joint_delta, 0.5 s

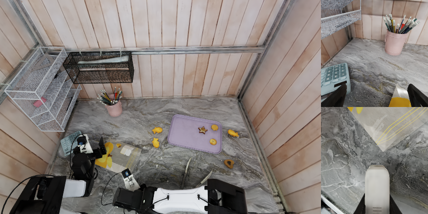R joints 80 107 70 -25 22 44, 139 111 70, 44 36 -82, 52 -85 -10, 27. L joints 0 89 13 65 -9 -5, 370 328 115, 97 15 -19, 16 -99 5, 93. Camera -61 -26 894, 64 0 -77, -2 -100 -2

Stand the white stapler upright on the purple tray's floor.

R452480482508498495495
